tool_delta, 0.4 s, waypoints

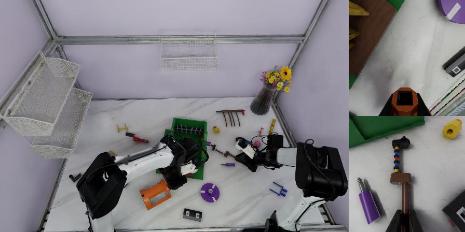R 308 865 458, -63 67 39, 54 2 84, 9. L 2 807 309, 3 100 -9, 48 -10 -87, 26. Camera 878, 0 77 64, 100 0 0

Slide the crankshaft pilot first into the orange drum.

R509500489500500500491 L500489461485508457474
